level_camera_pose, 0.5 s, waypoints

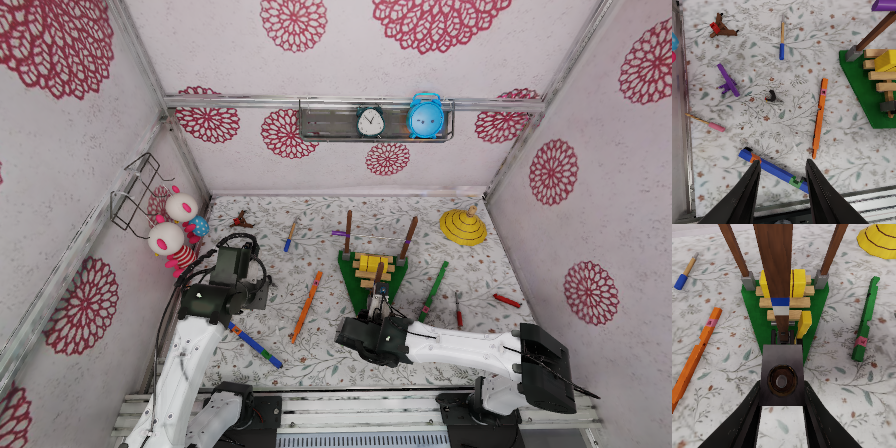R 118 789 306, 6 71 70, 99 2 -11, 39. L -193 704 336, 6 87 50, 99 1 -13, 48. Camera 909, 1 79 62, 100 -2 0
R530697327506571570599502489039 L452676334506587550599501487048

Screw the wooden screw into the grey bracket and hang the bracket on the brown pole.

R529697328507571570599502488000
